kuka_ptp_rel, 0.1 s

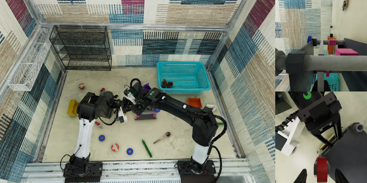R joints 49 104 89 -51 2 1, 293 19 150, 28 28 -92, 73 -68 1, 41. L joints -19 135 57 80 82 90, 342 16 81, -18 -98 0, 1 0 -100, 6. Camera -168 33 982, 57 -3 -82, -2 -100 1

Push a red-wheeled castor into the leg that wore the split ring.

R: GRIP(40.3)
L: GRIP(0.0)
